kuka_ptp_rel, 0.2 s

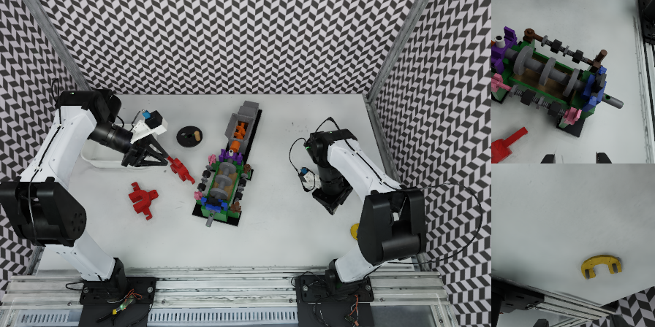R joints 10 90 67 -84 15 -30, 205 -311 111, -25 -32 -91, 69 -72 6, 36. L joints -1 99 96 -93 51 79, 288 168 241, -10 -78 -61, -96 -9 27, 24. Camera -119 -39 880, 52 -1 -85, -1 -100 1

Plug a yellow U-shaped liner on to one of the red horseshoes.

R: PTP_REL {A1 -3.91, A2 -2.54, A3 -3.87, A4 2.73, A5 2.70, A6 -8.66}
R: GRIP(36.4)
L: PTP_REL {A1 -0.12, A2 0.36, A3 0.57, A4 -0.37, A5 -0.30, A6 0.19}
L: GRIP(25.1)
